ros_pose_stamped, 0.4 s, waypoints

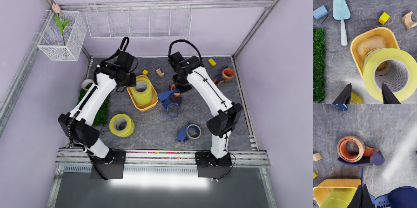R 369 -109 178, 15 -2 -99, -92 -38 -13, 3. L 392 177 203, 38 1 -93, 8 -100 2, 46. Camera 0 0 851, 38 3 -93, 2 -100 -3
right_pose: {position: {x: 0.3693, y: -0.1087, z: 0.1778}, orientation: {x: -0.826, y: 0.558, z: -0.067, w: 0.033}}
right_gripper: {position: 0.0027}
left_pose: {position: {x: 0.3919, y: 0.1769, z: 0.2030}, orientation: {x: 0.980, y: 0.044, z: 0.193, w: 0.001}}
left_gripper: {position: 0.0462}

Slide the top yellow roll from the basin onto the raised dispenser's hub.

right_pose: {position: {x: 0.3690, y: -0.1086, z: 0.1775}, orientation: {x: -0.826, y: 0.558, z: -0.067, w: 0.033}}
right_gripper: {position: 0.0000}
left_pose: {position: {x: 0.3930, y: 0.1736, z: 0.1974}, orientation: {x: 0.982, y: 0.046, z: 0.184, w: -0.009}}
left_gripper: {position: 0.0464}
